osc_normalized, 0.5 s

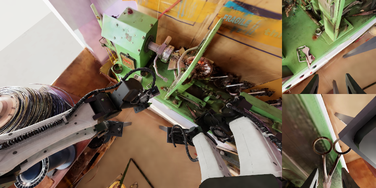R 95 -298 110, 3 5 -100, -65 76 2, 39. L 166 -5 204, 28 -60 -75, -91 -42 0, 46. Camera 57 -2 666, 28 8 -96, 10 -99 -5

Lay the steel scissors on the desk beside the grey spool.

[0.012, -0.031, 0.021, -0.007, 0.003, 0.258, 0.28, -0.138, -0.323, 0.114, -0.054, -0.020, -0.148, 0.03]
